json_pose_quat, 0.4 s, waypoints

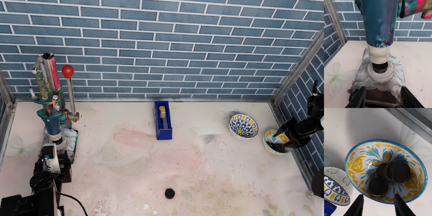R 486 -457 79, 19 22 -96, -81 -51 -28, 46. L 460 368 69, 98 2 -21, 3 -100 1, 54. Camera 3 194 888, 61 -19 -77, -12 -98 14
{"right": {"position": [0.486, -0.457, 0.079], "rotation": [0.144, -0.868, 0.474, -0.032], "gripper": 0.046}, "left": {"position": [0.460, 0.368, 0.069], "rotation": [0.005, -0.778, -0.012, -0.629], "gripper": 0.054}}

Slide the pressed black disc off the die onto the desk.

{"right": {"position": [0.486, -0.447, 0.066], "rotation": [0.148, -0.856, 0.494, -0.027]}, "left": {"position": [0.483, 0.372, 0.068], "rotation": [0.006, -0.778, -0.012, -0.628]}}
